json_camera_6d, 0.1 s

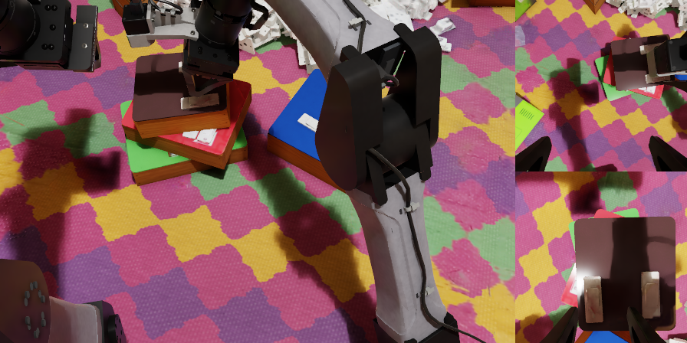R -87 -137 704, -37 48 80, -5 -87 50, 48. L -230 -129 554, 3 9 100, 100 3 -4, 92. Camera 710, 0 -54 -84
{"right": {"position": [-0.087, -0.137, 0.704], "rotation": [-0.928, -0.148, -0.342, -0.046, -0.865, 0.499], "gripper": 0.048}, "left": {"position": [-0.230, -0.129, 0.554], "rotation": [0.036, -0.995, 0.089, 0.999, 0.033, -0.035], "gripper": 0.092}}

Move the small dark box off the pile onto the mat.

{"right": {"position": [-0.094, -0.124, 0.709], "rotation": [-0.920, -0.136, -0.368, -0.082, -0.850, 0.520], "gripper": 0.047}, "left": {"position": [-0.230, -0.129, 0.554], "rotation": [0.036, -0.995, 0.089, 0.999, 0.033, -0.035], "gripper": 0.092}}
